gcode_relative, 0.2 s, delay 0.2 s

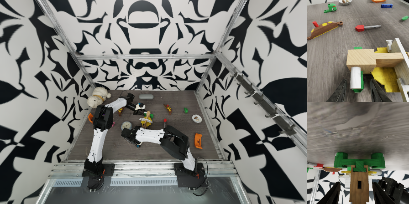R 268 14 61, 68 -20 -70, 26 97 -2, 52. L 423 18 49, -20 -84 -50, -97 26 -5, 36. Camera -54 -57 801, 63 -1 -78, -1 -100 1

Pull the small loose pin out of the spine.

T1 G91 G1 X0.0 Y0.0 Z0.0 A0.0 B0.0 C0.0 S52.6
T2 G91 G1 X-0.4 Y0.4 Z-0.6 A0.1 B0.1 C0.0 S35.5
